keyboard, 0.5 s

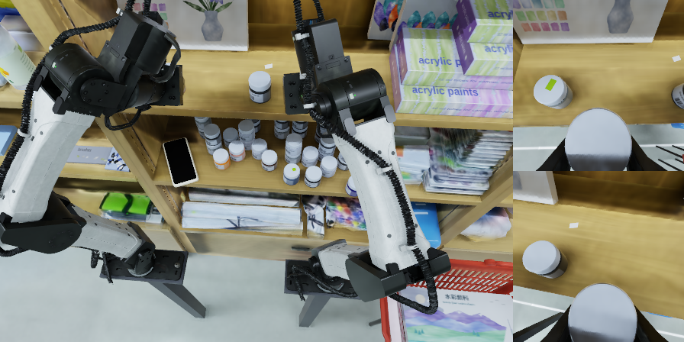R 72 514 469, -7 69 72, 100 1 10, 47. L -187 498 481, 9 69 71, 99 -2 -11, 47. Camera 946, -4 87 50, 100 4 0

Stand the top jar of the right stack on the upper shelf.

R> f27 w28 x45 L> a1 f27 w34 l1 x45
